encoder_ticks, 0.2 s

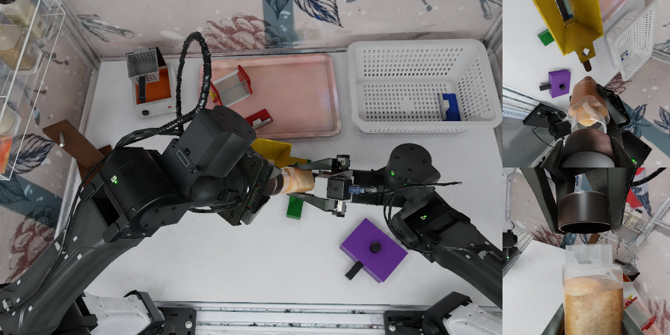R joints 32 68 39 22 -50 -31, 229 -13 295, 14 99 -7, 90 -10 42, 40. L joints -51 84 108 -76 4 -108, 200 29 361, 31 -53 -79, 71 -42 56, 41. Camera -11 7 905, 40 8 -91, 2 -100 -8
2416,2823,2497,2296,1481,1696,40,1463,3003,3279,1180,2096,823,41

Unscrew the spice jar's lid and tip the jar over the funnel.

2418,2808,2480,2320,1505,1705,0,1461,3005,3276,1189,2094,816,0
